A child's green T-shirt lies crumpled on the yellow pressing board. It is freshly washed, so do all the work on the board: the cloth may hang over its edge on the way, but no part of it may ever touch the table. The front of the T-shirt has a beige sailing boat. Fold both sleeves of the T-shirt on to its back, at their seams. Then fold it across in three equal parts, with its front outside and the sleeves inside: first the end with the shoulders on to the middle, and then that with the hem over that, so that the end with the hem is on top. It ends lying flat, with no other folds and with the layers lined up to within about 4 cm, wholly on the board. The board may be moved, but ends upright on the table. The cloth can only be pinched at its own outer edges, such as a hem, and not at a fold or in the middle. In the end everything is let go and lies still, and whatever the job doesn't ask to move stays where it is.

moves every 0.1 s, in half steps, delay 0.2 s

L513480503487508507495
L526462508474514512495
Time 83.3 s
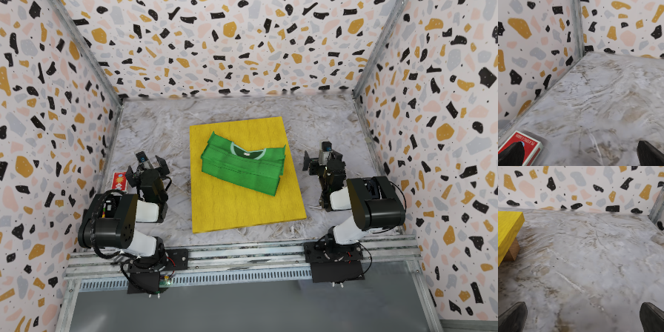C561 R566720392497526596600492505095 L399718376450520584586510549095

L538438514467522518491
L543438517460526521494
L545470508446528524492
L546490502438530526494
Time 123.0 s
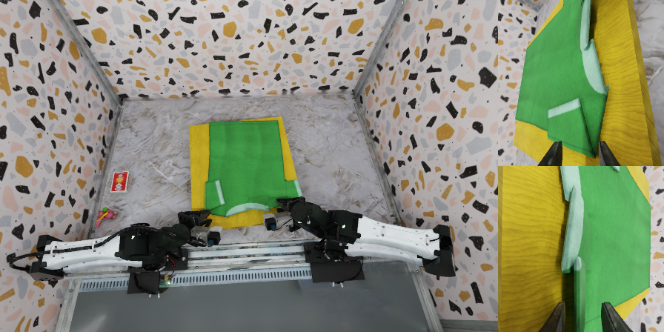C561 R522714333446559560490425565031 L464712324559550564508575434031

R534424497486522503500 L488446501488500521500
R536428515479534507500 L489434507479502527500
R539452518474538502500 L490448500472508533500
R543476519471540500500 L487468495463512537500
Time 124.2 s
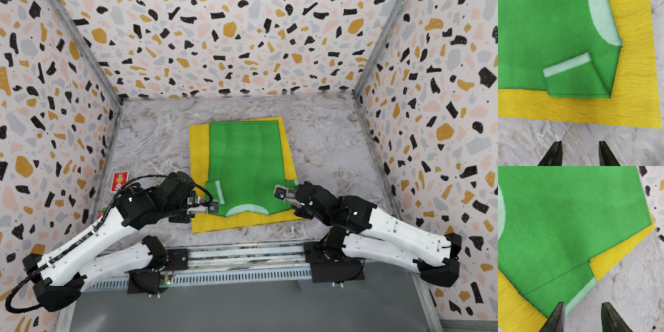C561 R534701340468569565534444576031 L453699330528588539498541409031

R526512517479540515500 L488502484453494480500
R516506507484526512500 L500496482467500481500
R514506507484524512500 L504494483472502477500
R512504508487522513500 L507492486476500475500
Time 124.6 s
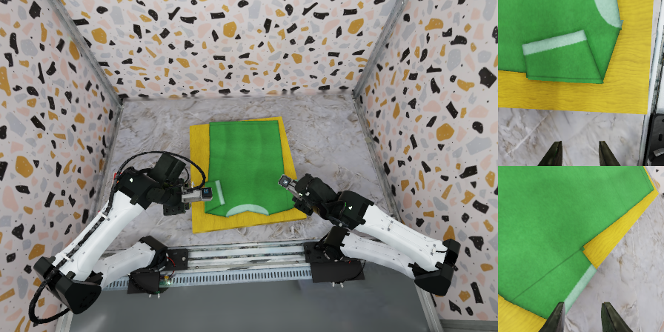C561 R539704344478573565553453571031 L447703331526594520511518402031

R514504509486524511500 L503492493476496475500
R507500505490516510500 L508490492481502480500
R505498503492514510500 L512488489485504481500
R505496505492514510500 L510486492487500478500
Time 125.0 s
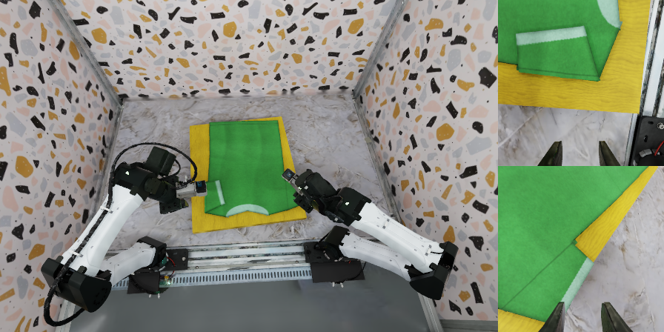C561 R541706346483576563564459566031 L445704331533594512519506402031

R508498508492516510500 L505488495487496476500
R508500508492518510500 L505490495485496477500
R504496507494514510500 L508492492485500479500
R499492504496508509500 L514490489488504484500
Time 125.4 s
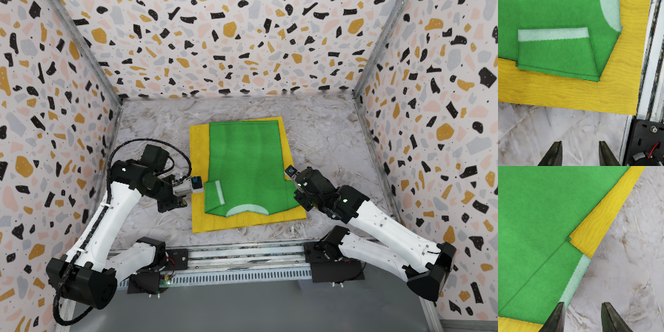C561 R543707348487578562570463561031 L444704331538592509524500403031

R498490500497502507500 L516490488493506487500
R496488499 L516490488495508489500
R496488499 L514490489495508489500
R496488499 L514490489495508489500
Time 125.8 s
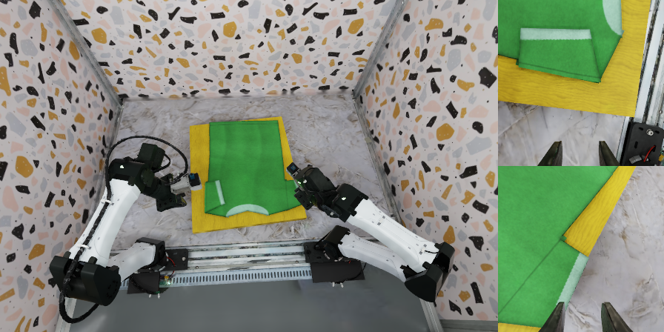C561 R544708348488578561574466558031 L444704332541591507526496404031

R498490498 L510490492496506493500
R500494498 L507492494497502495500
L504492499
L502494500
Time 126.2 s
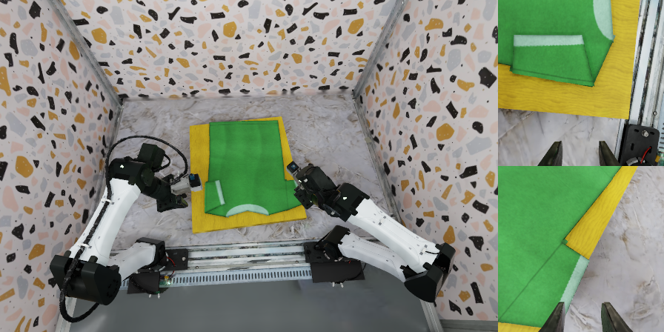C561 R543706349486578561575468558031 L446704330545589504523493403031

L498498502
hold
hold
hold
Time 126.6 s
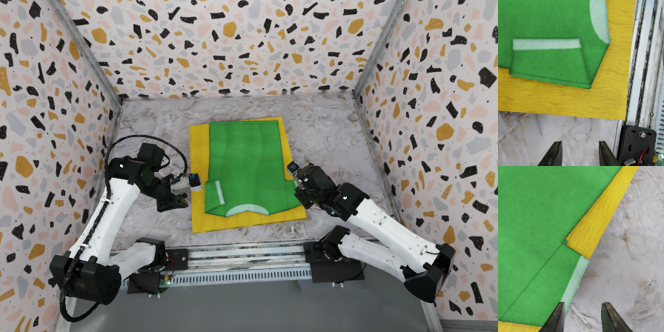C561 R543706349486578560575468558031 L446703330546589504523492403031

hold
hold
R500514502499512506500
R500528502499526513500
R502540502496536519500
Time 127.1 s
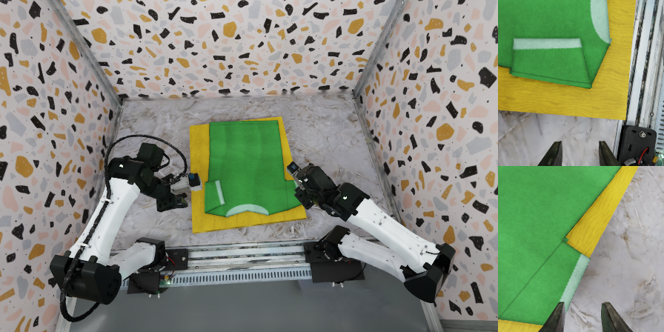C561 R543707348486579560574468559031 L446703330546589504523492403031

R505552503497542521500
R503552503499544525500
R499550506501546524500
R499548506502548526500
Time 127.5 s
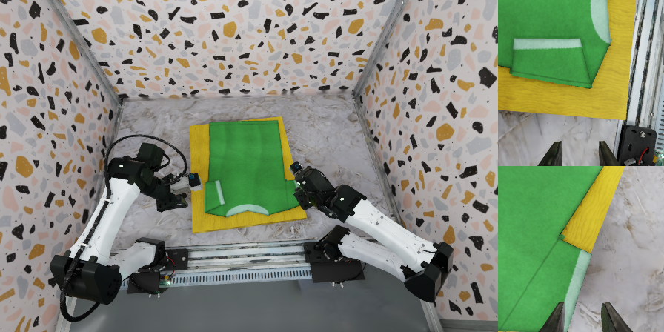C561 R544711348489580560584476548031 L446703330546589504523492403031

R500546508502548526500
R501542512502536520500
R501538514505524513500
R501524512506514507469
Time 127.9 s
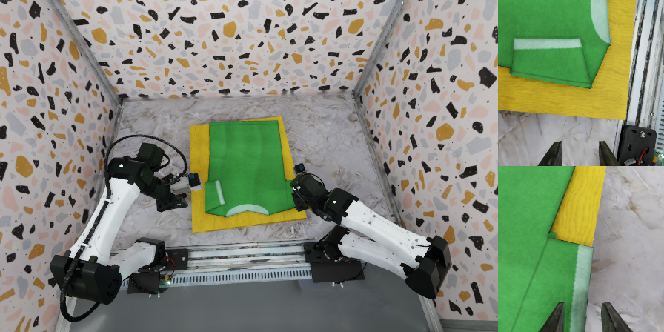C561 R545718348493580559594486530031 L446703330546589504523492403031

R500516510505510503469
R507518503502506500488
R506518501502506498490
R506516501502506498490
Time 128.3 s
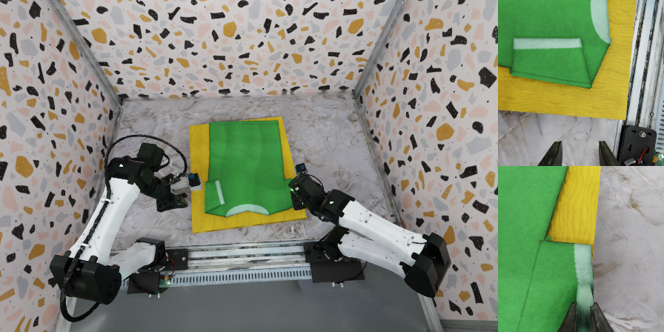C561 R544720350492579561596490525011 L446703330546589504523492403031

R508518498500504498490
R514488497493504495490
R517460494484504493490
R507434492477506487490
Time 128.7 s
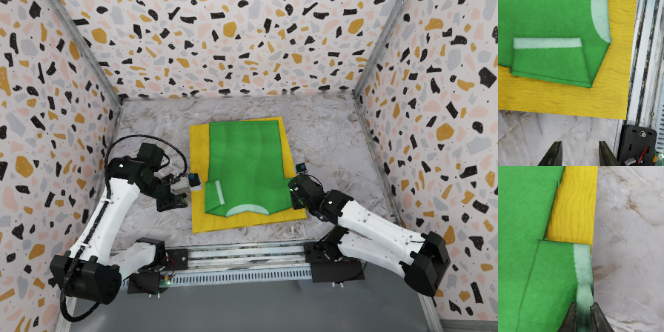C561 R544721351493578562597491522011 L446703330546589504523492403031

R487412495478506484490
R486432491480504486490
R474450483482506475490
R467456481484510467490
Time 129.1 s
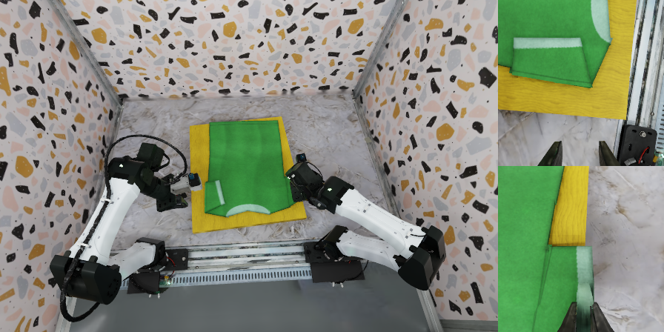C561 R543710352499583556597488519011 L446703330546589504523492403031

R468460487492510471490
R465470491497514466490
R467478489500514461490
R470480492501510467490
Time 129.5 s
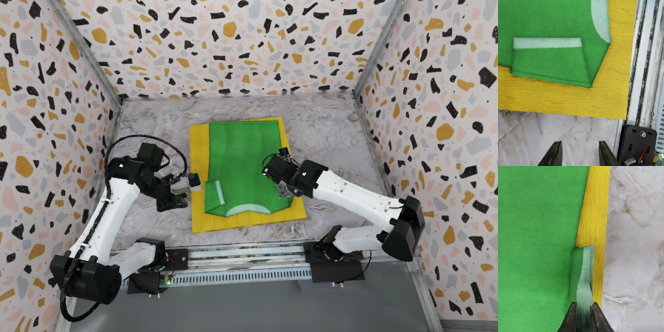C561 R533706351510587549595477520011 L446703330546589504523492403031

R470492496504506464490
R478496495505504460490
R470498496507500459490
R473506498506498462490
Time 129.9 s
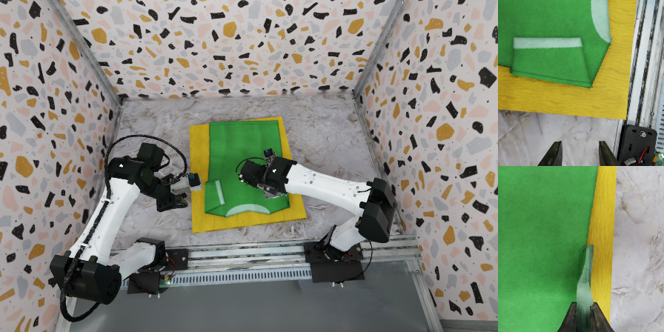C561 R525706351526584547591463517011 L446703330546589504523492403031

R495498497506500470514
R504488499506500480514
R512476497497494497512
R515470495486488509500
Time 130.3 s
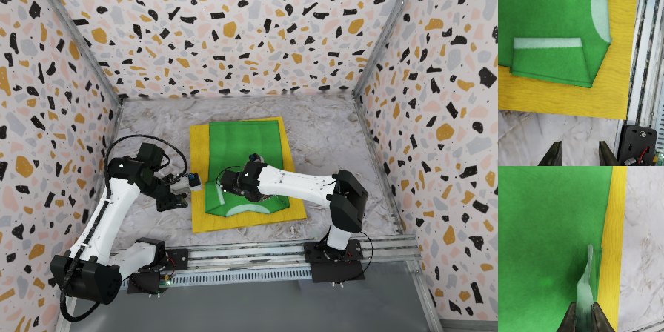C561 R519710350537579548585449517018 L446703330546589504523492403031

R517466492477480517500
R518466488468476523500
R516472482461470517500
R511480477456462512500
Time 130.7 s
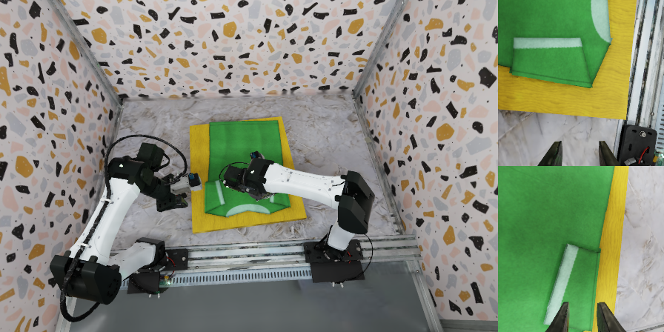C561 R520706350531583546587456523024 L446703330546589504523492403031

R508486472456456512500
R506482470459454517500
R505478466462450521505
R504482462464448522505
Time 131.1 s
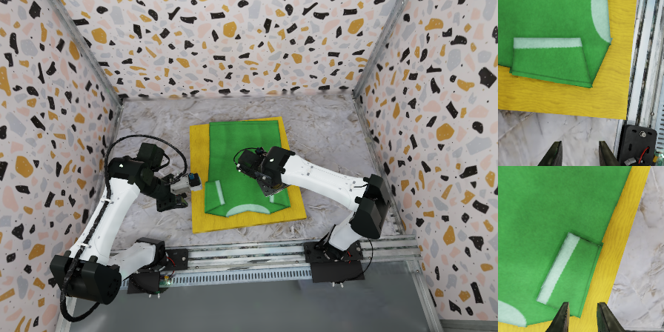C561 R523704349518593533585468541024 L446703330546589504523492403031

R503492460463446518500 L512502499500508500500
R503500456463446516500 L525504501498516500500
R499504457463446518500 L535506500498522500500
R500506455465446520500 L541506501500526500500
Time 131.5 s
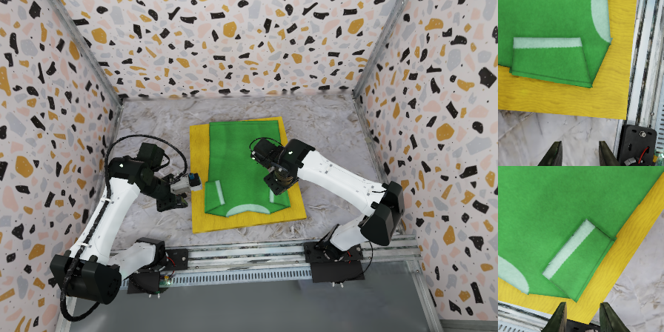C561 R524702347503598521578485561028 L446703330546589503522492403031

R500506455466448522500 L544504503502524500500
R498504455466448524500 L546504504502524500500
R494502456468448530500 L546504506502524500500
R496504454470448533500 L547506508502524500500
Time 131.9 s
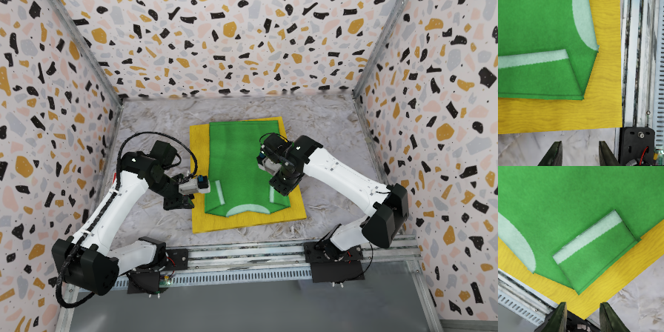C561 R525704343493600505563500577028 L452705330545589495510489401031

R494502454475452536500 L547506508502522500500
R490496457482456539500 L544504507502520500500
R486492464488462538500 L538504506502518500500
R485488470490472531500 L526502505504512499500
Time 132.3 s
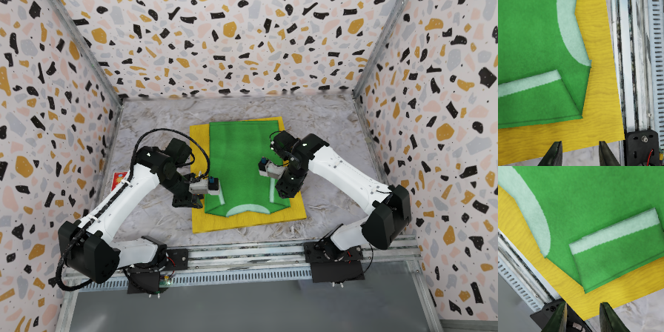C561 R526707339482598490546517587028 L459706331543589488498488401031

R486488474494476528500 L523502503502510500500
R487490476495480526500 L521502502502510500500
R491490477497482525500 L525502501502512500500
R491490477497482525500 L525504501502510500500
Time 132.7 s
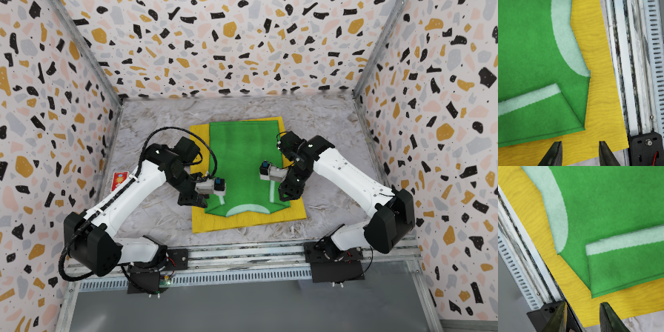C561 R526707337473595485534524591028 L462706331542589486492488401031

R489490480498484527500 L525502501502512500500
R489490480497484525500 L521502502502510500500
R488488482498488519500 L516502500502508500500
R488486484497490515500 L510502500502506500500
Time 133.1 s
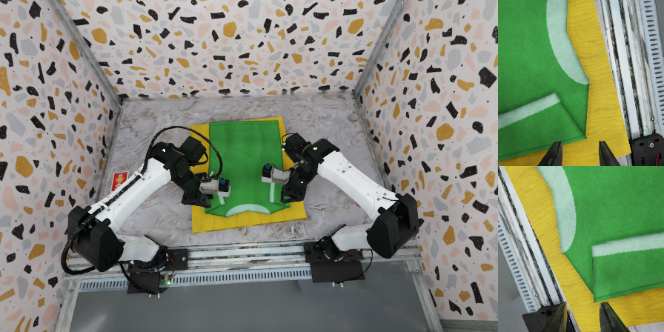C561 R526708336466593484527526593028 L465707331541590483488487402031

R488486484497492513500 L508500498
R490486484494494511500 L506500501
R492486483494494511500 L506500499
R495488485495496507500 L506500499
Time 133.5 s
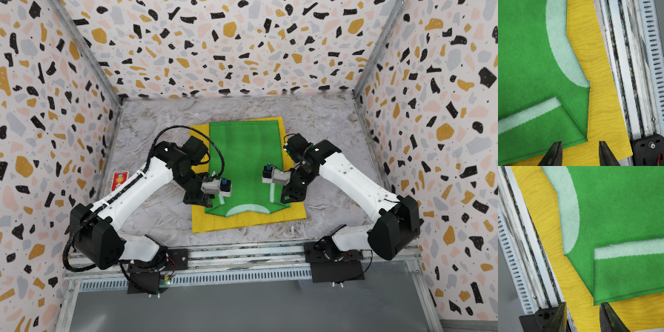C561 R526708336463592484523526594028 L466707332541590483487487402031

R497492488497498505500 L506500499
R500496492 L504500501
R501500494
R503502495
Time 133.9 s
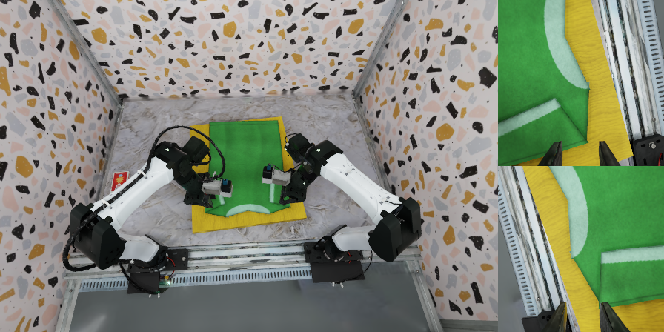C561 R525706334460590482520528594028 L467707331541590483485487402031

R502502498
hold
hold
hold
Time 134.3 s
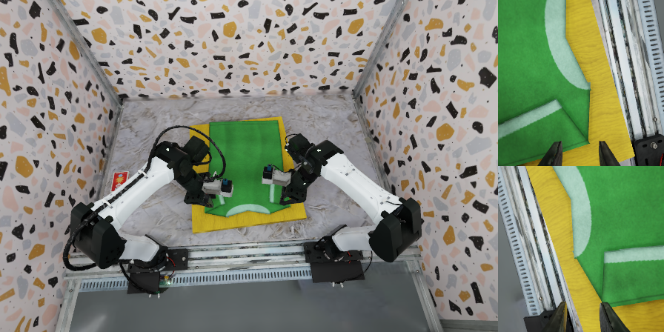C561 R525706334459589481520528594028 L467707332541590483485488402031

R498516498504486501500 L503514495
R495530497511470506500 L507528492502502500500
R491540498518458508500 L510542490
R484542503523452511500 L507552486500500500500
R479540507526448515500 L508550488502500500500
R477540509528446514500 L508548490
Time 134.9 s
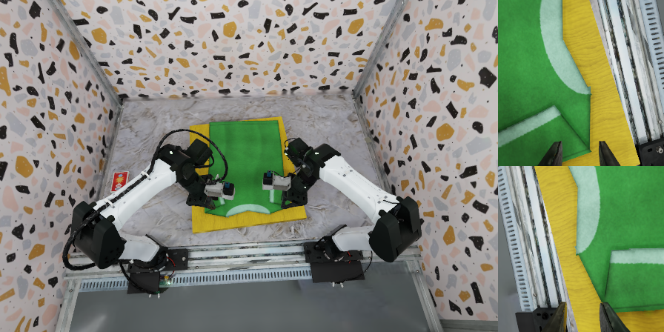C561 R525711332461590479509527596028 L468711331541590483482489402031

R477544509528446514500 L510546492
R475546508528444514500 L510546492503498497500
R479544509521460512500 L509542494
R480538511514474509500 L505540497
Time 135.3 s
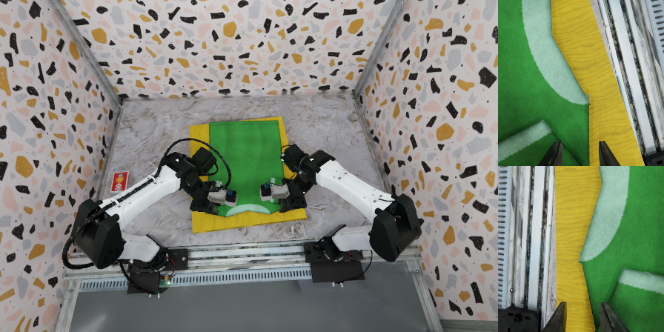C561 R524717330461590478483517597028 L470718329540590482480490403031

R485524514510488506472 L504526499502494500469
R487516513507492503472 L500518500500494500469
R491514506504494499489 L497514497498494502488
R491514506504496499490 L495514495498494502489
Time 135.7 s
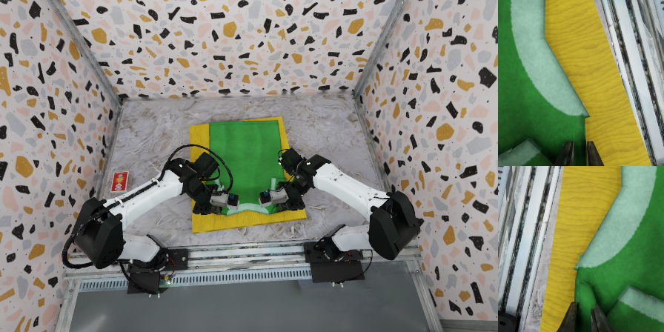C561 R522721330460589479471510595012 L472722329542590484479492403012

R491514506504496499490 L495514495498496502489
R493514506 L495512495498496500489
R494484499499498504490 L494484491497496497490
R495456495498498509490 L495454487496496491490
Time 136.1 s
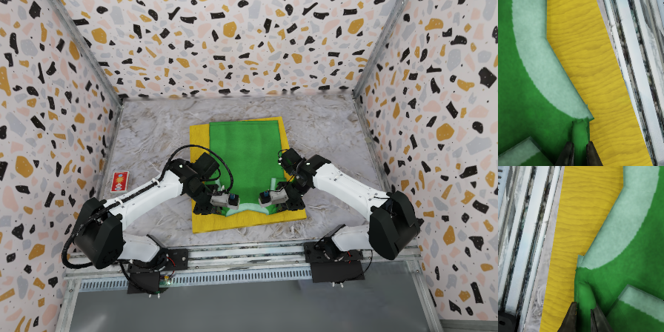C561 R522721330460589479470509595011 L472722329542590485480493402012

R493456497498498511490 L495456487494496491490
R494460499500498510490 L499458488496498491490
R495474497499500506490 L500472492494498493490
R496480499 L501478494495498495490
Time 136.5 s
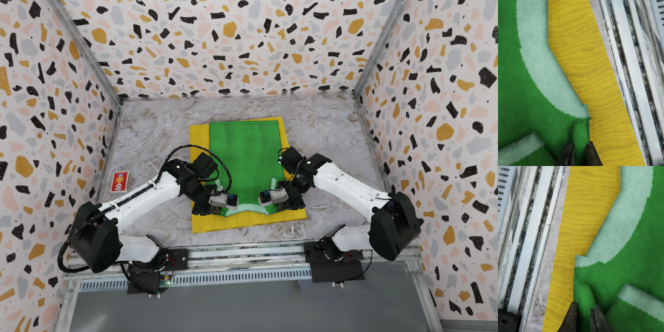C561 R522718330459588478469509595011 L471720328543589485480493402011

R497480503 L501478496497498495490
R495480503 L502478498497498495490
R497484503 L502482500497498495490
R497490503 L502488500
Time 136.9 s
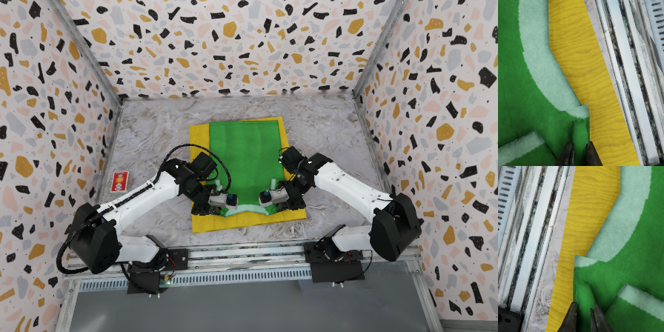C561 R522717330458588478468509594011 L471718327544589484480492402011

R498494500 L502494498
hold
hold
hold
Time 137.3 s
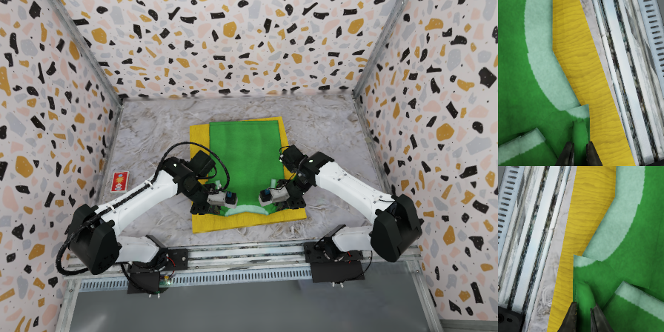C561 R521715330457587478468508594011 L471717327545588483481491402011

hold
R500462510498502509490 L498464511501498494490
R502426518497504515490 L498426517499494486490
R502394536488508519490 L496392538492492481490
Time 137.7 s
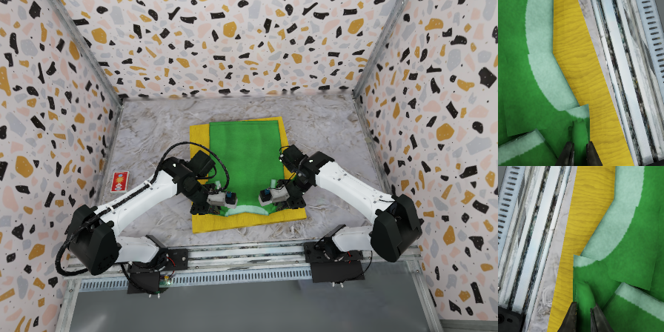C561 R521715330456587478469509595011 L471716327546587483481490402011

R503386540479506517490 L492380545484492481490
R501400553481510515490 L488394558478492484490
R501416561488510513490 L488418564473494490490
R501442559494512510490 L489448560480494494490
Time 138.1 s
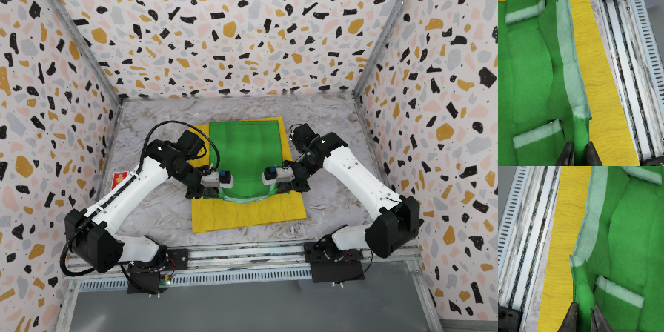C561 R520696340445581482476505597011 L471697337557581488489494401011

R500458564495510507490 L490466557489494496490
R498476564495510505490 L491478553495494497490
R496494575497508503490 L492492565498494498490
R495506579498506500490 L495504579500496500490
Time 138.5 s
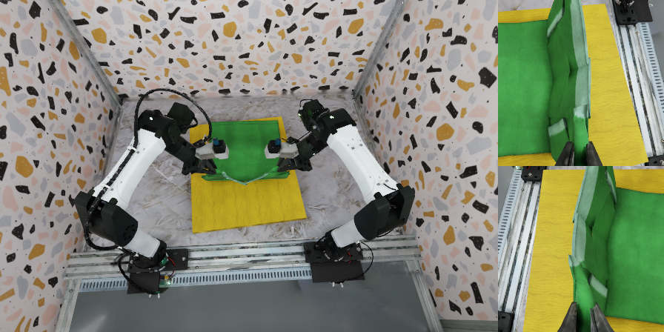C561 R520684353438577488483502599011 L470686350562578489495490401011

R493514581500504500490 L496516583500498502490
R493530581498500498490 L495532581
R495542581496498499490 L495544579
R495550579493496497490 L494552573494504501490
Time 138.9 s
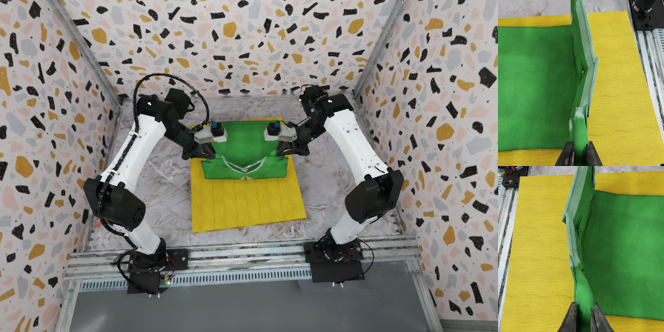C561 R519683366436576491488502599011 L469684363564577494499493400011

R495562571491496498490 L495564571492504502490
R493570563489494498490 L496572564490506500490
R496572554489494498490 L498574556490506500490
R495574552489494498490 L499576551490508500490
